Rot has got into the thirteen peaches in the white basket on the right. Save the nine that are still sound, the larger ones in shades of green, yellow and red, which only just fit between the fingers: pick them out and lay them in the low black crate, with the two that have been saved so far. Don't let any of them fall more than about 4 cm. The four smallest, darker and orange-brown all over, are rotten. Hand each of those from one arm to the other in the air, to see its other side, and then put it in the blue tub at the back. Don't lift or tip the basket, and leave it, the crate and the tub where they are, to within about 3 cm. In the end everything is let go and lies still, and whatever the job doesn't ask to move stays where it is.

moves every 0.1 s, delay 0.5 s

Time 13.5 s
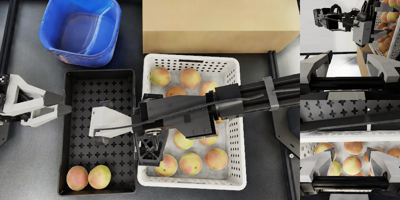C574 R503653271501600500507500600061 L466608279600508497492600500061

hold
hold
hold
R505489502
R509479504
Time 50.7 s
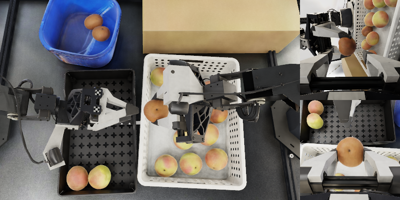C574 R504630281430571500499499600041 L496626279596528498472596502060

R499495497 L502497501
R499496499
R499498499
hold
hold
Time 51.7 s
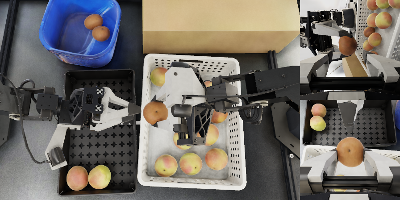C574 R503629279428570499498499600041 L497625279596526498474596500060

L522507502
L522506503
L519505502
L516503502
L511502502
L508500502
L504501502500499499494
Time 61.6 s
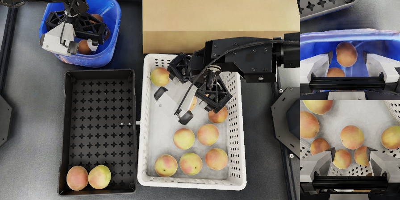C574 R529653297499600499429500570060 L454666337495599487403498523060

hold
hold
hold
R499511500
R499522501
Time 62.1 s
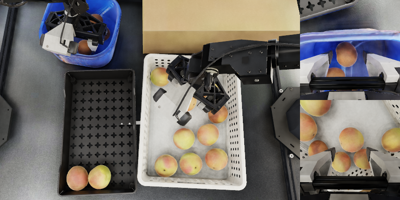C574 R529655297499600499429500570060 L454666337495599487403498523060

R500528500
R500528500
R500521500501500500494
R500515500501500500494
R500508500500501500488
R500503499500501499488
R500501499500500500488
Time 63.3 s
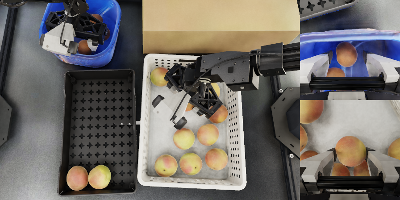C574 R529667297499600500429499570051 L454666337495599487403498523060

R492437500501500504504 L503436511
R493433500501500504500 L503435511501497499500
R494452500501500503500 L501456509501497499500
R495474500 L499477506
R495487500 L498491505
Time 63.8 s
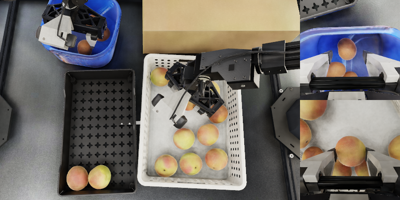C574 R530661297502600499429502570050 L455654338494599486403498523060

R494490500500500503500 L498495504
R494490500500500503500 L499495504
R495491500501499503500 L499496503
R496492500 L500497502
R496494499
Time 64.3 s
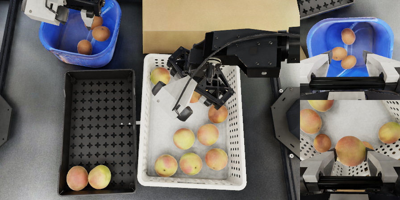C574 R529646297502600499429502571050 L456639339494599486403498523060

R498497499
hold
hold
hold
hold
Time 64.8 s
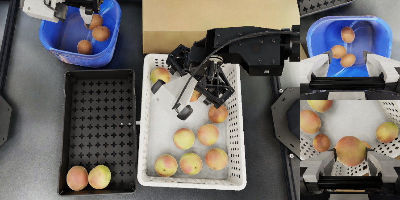C574 R528644297499600500429500571050 L456638340495599486402498521060

hold
R490500489500502500500 L491500500503496498500
R480501478 L484498500506493496500
R480503477499502499500 L483499500505494496500
R479505475499505498500 L483500499505494496500
R476506475499509499500 L482502498505493496500
R473506471500510499500 L481502498505492495500
R480506477500507498500 L484503499504494497500
R480505476500508498500 L484503498503494498500
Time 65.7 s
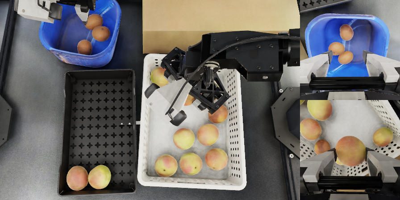C574 R523642292498600500430498572050 L453636341501600492401502515060

R478505476500511498500 L483503498504494497500
R473505472500512499500 L481503499505492496500
R481505477500508499500 L485504499504494497500
R480504478499508499500 L486504498503494497500
R476504476499511499500 L484505498503493497500
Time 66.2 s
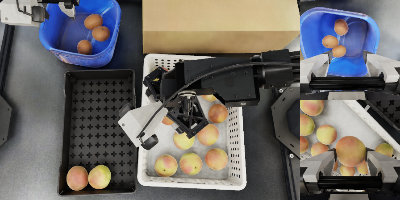C574 R512643281498600500441499581050 L447634342508600501400508505060

R472504471500513499500 L481503499504492496500
R479504477500509499500 L485506499503494498500
R480505476500509499500 L485506498503493498500
R477505476500512499500 L484505498504493497500
R473506472500514500500 L482504499505491496500
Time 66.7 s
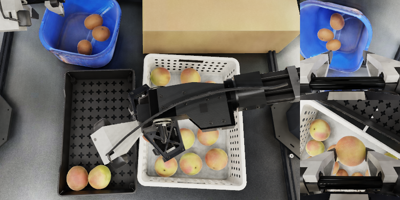C574 R502643271498600500455499589050 L441632342515598510401516496060

R481505479500509500500 L487506499503494498500
R485515483500510500500 L486507499503493498500
R485526486500515500500 L482506499504491497500
R486528488500514500500 L482506500504491497500
R492528492500509500500 L483506500504492497500
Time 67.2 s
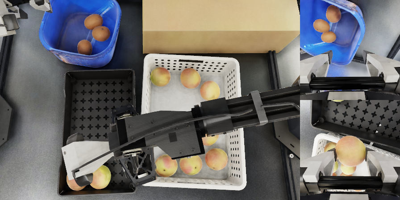C574 R491644259498600500473499596050 L434631343520596520404523486060

R496526496500506500500 L485507499503493497500
R498525499500506500500 L486507500503493497500
R502525501500505499500 L488508500502494498500
R503520502500504499500 L491509499500495499500
R503518501 L491509498500495499500
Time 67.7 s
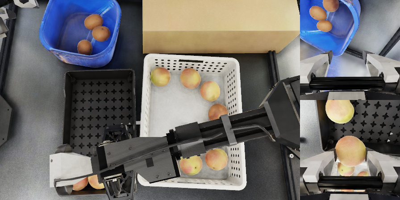C574 R485653253499600500490499600050 L428629343523592531408531477060

R504517502 L491509499501495499500
R504515502 L491509499501495499500
R503514501 L491508500501495499500
R503514502 L491509500500495499500
R503514502 L491509500500495499500
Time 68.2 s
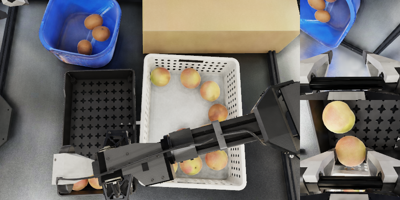C574 R484660253497600500496500600050 L423628344525589538412537471060

R504511502 L493510499499497500500
R504509503500500499514 L496509499
R503507502500500499511 L499510499
R504505502500500499508 L500511499
R503505503 L500511499
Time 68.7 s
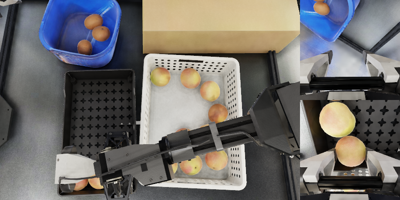C574 R484664252497600500496500600050 L419627344525586544416542466060

R503504502 L500509499
R502503502 L500506500
R501501501 L500503500
R501501501
hold
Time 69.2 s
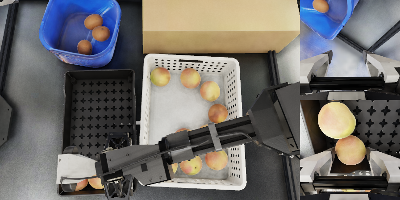C574 R485666252498600500496500600060 L418628344525586545416542466060

hold
hold
hold
hold
hold
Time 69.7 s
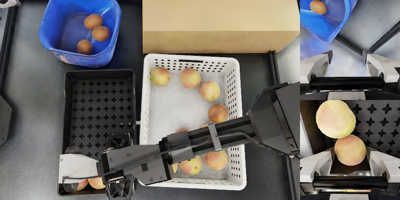C574 R485666253498600500496500600060 L418629344524587544416541465060

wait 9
R500484501
R500470500
R500449502
R499430502499498503500
R509441511499499503500
R518457520499501503500
R524473526500502503500
R528484529500502502500
R529490529500503502500
R530494529500503502500
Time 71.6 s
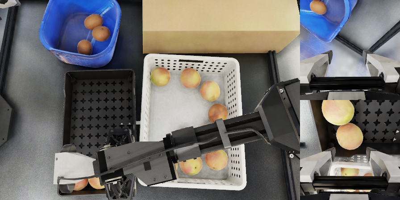C574 R488651254501600500495500600060 L418629344524587544416541465060

R519495520
R520495520500502501500
R525497522500502501500
R530496528500503501500
R520497521500503501500
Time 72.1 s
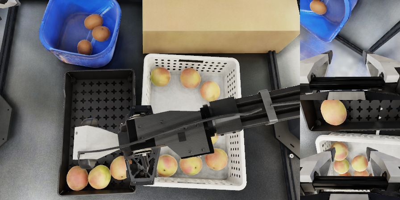C574 R501645265500600500499500600060 L418629344524587544416541465060

R520497521500504501500
R525499522500504501500
R529499526500504501500
R520499520500503500500
R521500520500504500500
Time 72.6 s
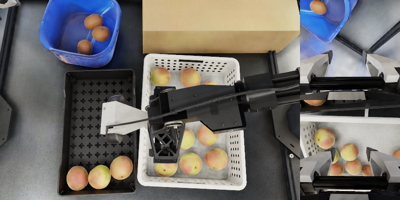C574 R511644275499600500504500600060 L418629344524587544416541465060

R525501522500505500500
R530501528500506500500
R521500521500504500500
R521501519500505500500
R526503521500506499500
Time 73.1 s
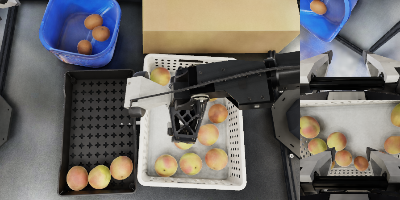C574 R521644283499600500509500600060 L418629344524587544416541465060

R530502527500508500500
R521503521500506499500
R520508518500506499500
R521513517500506499500
R522514519500506499500
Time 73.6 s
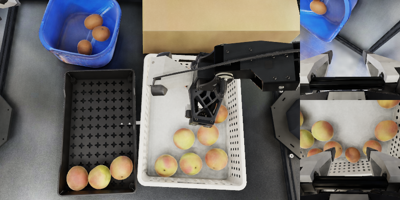C574 R533643292498600500517500599060 L418629344524587544416541465060

R519513518500506499500
R512516511500504499500
R507517505
R503516502
R503515502
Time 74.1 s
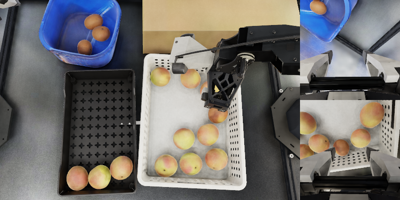C574 R543645301498600500528500596060 L418629344524587544416541465060

R503515502
R503516502
R503516502
R503515502
R503512502
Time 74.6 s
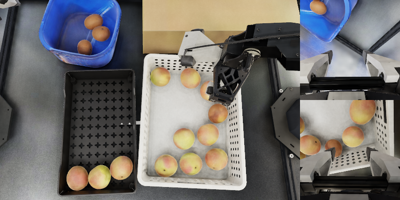C574 R545650304496600501532500595060 L418629344524587544416541465060

R502510501
R503508501
R503508501
R503507501
R502507501
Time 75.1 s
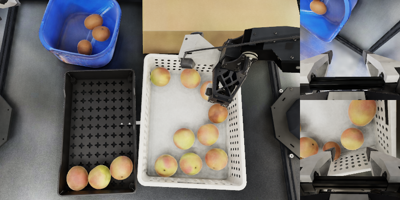C574 R546653304496600501532500595060 L418629344524587544416541465060

R502506500
R501503500
hold
hold
hold
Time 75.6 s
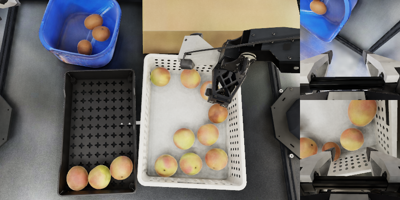C574 R546654304498600501531500595060 L418629344524587544416541465060

hold
R500512501
R499523502
R500528502
R501528501
R500521501500501500494
R501516500500501500494
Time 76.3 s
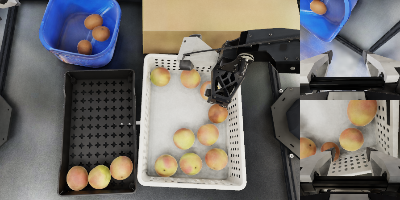C574 R546656304499600501531500595060 L418629344524587544416541465060

R501508500500500500488
R501503500500500500488
R501501500500501500488
R501501500500501500488
R499493500500501500488
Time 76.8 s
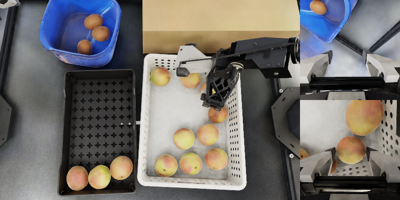C574 R546667305499600501531500595056 L418629344524587544416541465060

R498485501500500500494
R497467501500500500494
R494452502500501502494
R494440502501501503504
R494436502
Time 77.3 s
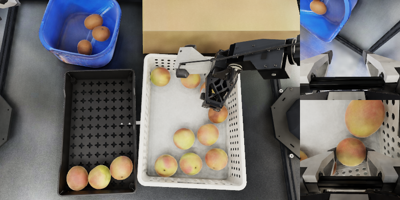C574 R546667305499600501531500595050 L418629344524587544416541465060

R495454501
R495475501
R496489500
R495491501
R495491501
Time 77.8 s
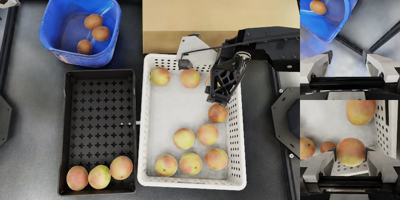C574 R546650305501600500531500595050 L418629344524587544416541465060

R495492501
R495494500
R498497500
R499498500
hold
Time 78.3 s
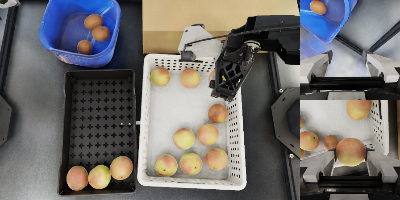C574 R546645305500600500531500595050 L418629344524587544416541465060

hold
hold
hold
R486500493500496501500
R472500487500492502500
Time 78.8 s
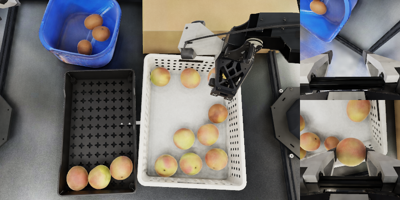C574 R546644305499600501532500595050 L418629344524587544416541465060

R474503487500493501500
R472504485500493502500
R468504485501493503500
R462503482501492504500
R474503486501494502500
R474504486500495502500
R468504485500495503500
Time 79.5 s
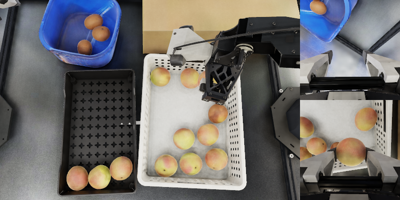C574 R537643302495600501525500597050 L418629344524587544416541465060

R462503482500494504500
R474503485500495503500
R473502486501496503500
R468503485501496503500
R463503481500495504500
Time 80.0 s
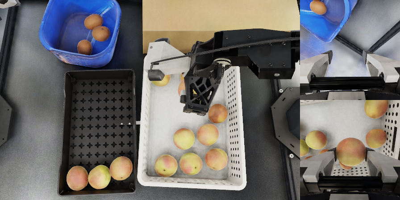C574 R523643296490599502516500599050 L418629344524587544416541465060

R473502485500495503500
R473502487500496503500
R468502484500496504500
R462502481500496505500
R473501485500497504500
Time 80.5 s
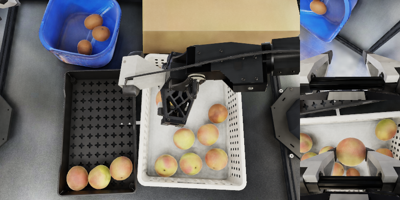C574 R509643289485599501510500600050 L418629344524587544416541465060

R473501485500497504500
R468500484500497504500
R462501482500497505500
R473500485500497504500
R473500485500497503500
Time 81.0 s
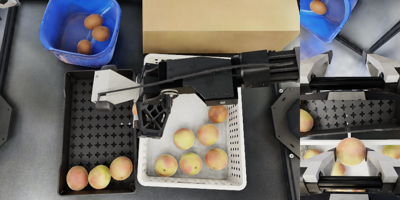C574 R496644283479598500504500600050 L418629344524587544416541465060

R468499484499498504500
R463499481499497505500
R474499485500498504500
R473498484500498504500
R468497482499498505500
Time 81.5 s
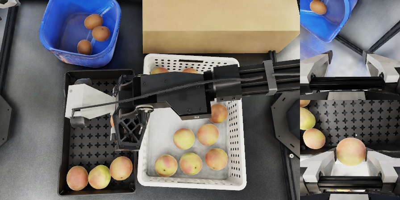C574 R482644277474596499501501600050 L418629344524587544416541465060

R463498481499497505500
R474498485500498504500
R477507486500498504500
R476516486499498505500
R473521486499499506500
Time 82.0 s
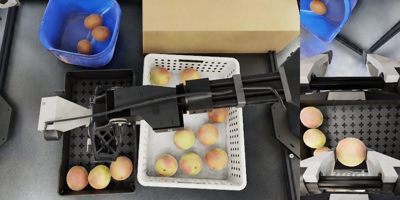C574 R470645272469595498499502600050 L418629344524587544416541465060

R481524490499499505500
R490522493499499504500
R495520495500499504500
R499519497
R501517498
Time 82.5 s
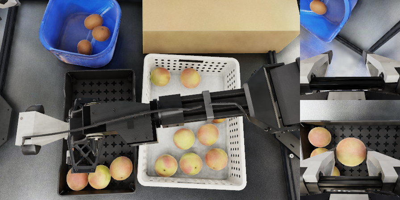C574 R458651267464593497496502600050 L418629344524587544416541465060

R502511497
R502509497
R501508497
R502509497
R502508497
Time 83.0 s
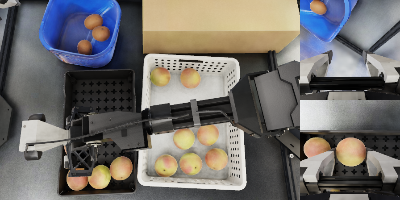C574 R455660265460592496496503600050 L418629344524587544416541465060

R501507498
R501507498
R502505498500500500514
R502502498500500501512
R502502497500500500508
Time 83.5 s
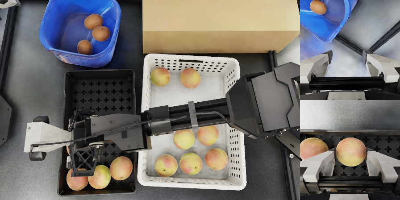C574 R455664265460592496496503600050 L418629344524587544416541465060

R502500498
R502500498
R502500497
R502500498
R501498499
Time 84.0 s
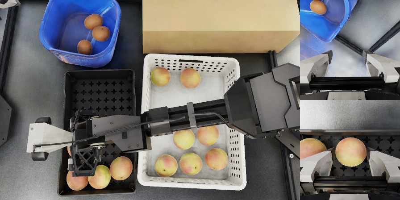C574 R455666265460592496496503600060 L418629344524587544416541465060

R500497500
R500498500
R499497500
R499497500
R499497500
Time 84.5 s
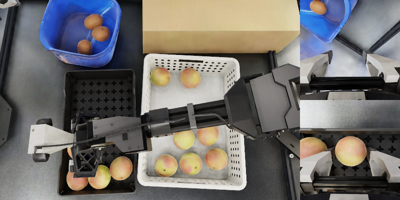C574 R456667264461592496496503600060 L418629344524587544416541465060

R499497500
R499497500
R500497500
R499497500
R499497500
R500498500
R499496500
R500498500
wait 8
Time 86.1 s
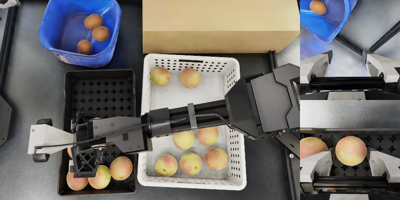C574 R456666265460592496496503600060 L418629344524587544416541465060

R505486501
R511472502
R519455503501497497500
R524448502501495494500
R536455508501494490500
R544463514501494489500
R546479517501495489500
R543492520501496490500
R542501519500497490500
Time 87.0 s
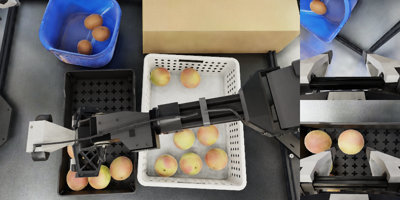C574 R463651265464593495492502600060 L418629344524587544416541465060

R527504513500498493500
R527504512500498493500
R533505513500497492500
R539503516499497491500
R527504513499499493500
